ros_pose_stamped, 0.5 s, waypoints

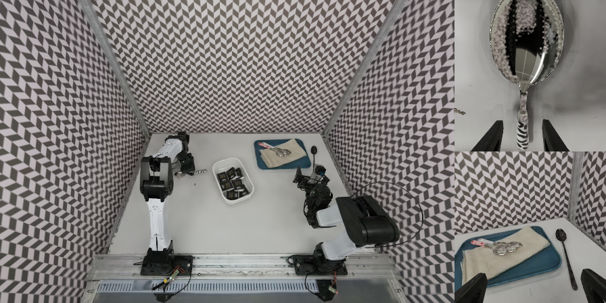R 367 -321 140, 98 -16 -8, -17 -98 -8, 92. L 440 258 27, 1 -17 -99, 98 22 -2, 40. Camera -113 61 881, 63 0 -78, 0 -100 0
right_pose: {position: {x: 0.3674, y: -0.3213, z: 0.1404}, orientation: {x: 0.730, y: -0.087, z: 0.677, w: 0.029}}
right_gripper: {position: 0.0918}
left_pose: {position: {x: 0.4395, y: 0.2580, z: 0.0267}, orientation: {x: 0.621, y: 0.779, z: -0.061, w: 0.058}}
left_gripper: {position: 0.0399}

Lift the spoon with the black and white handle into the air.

left_pose: {position: {x: 0.4417, y: 0.2529, z: 0.0174}, orientation: {x: 0.624, y: 0.777, z: -0.057, w: 0.062}}
left_gripper: {position: 0.0396}
